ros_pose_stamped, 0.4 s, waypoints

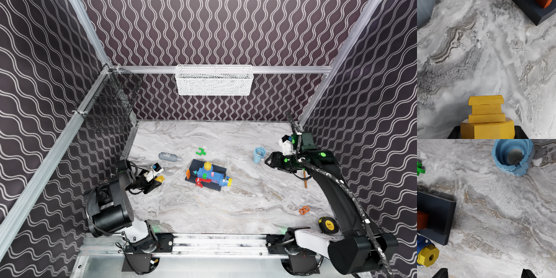R 284 -230 220, 42 32 -85, -6 -92 -38, 55. L 277 318 45, 40 -50 -77, -78 -62 0, 36. Camera -104 45 890, 62 1 -79, 1 -100 0
right_pose: {position: {x: 0.2838, y: -0.2302, z: 0.2198}, orientation: {x: -0.959, y: 0.071, z: -0.204, w: 0.183}}
right_gripper: {position: 0.0550}
left_pose: {position: {x: 0.2767, y: 0.3184, z: 0.0450}, orientation: {x: 0.846, y: -0.410, z: 0.307, w: 0.148}}
left_gripper: {position: 0.0359}

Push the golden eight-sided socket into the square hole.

right_pose: {position: {x: 0.2840, y: -0.2303, z: 0.2199}, orientation: {x: -0.959, y: 0.070, z: -0.204, w: 0.183}}
right_gripper: {position: 0.0562}
left_pose: {position: {x: 0.2958, y: 0.2506, z: 0.1081}, orientation: {x: 0.724, y: -0.599, z: 0.263, w: 0.219}}
left_gripper: {position: 0.0000}
